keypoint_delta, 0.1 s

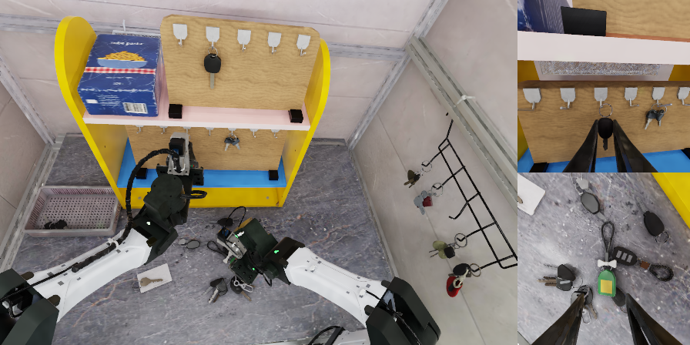R 56 795 255, -32 92 23, 55 -2 83, 55. L -104 547 450, 0 -5 100, 100 -1 0, 19. Camera 861, 11 81 58, 99 -14 0

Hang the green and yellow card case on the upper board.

R480514514512504516509496507 L498505511495498500505498500
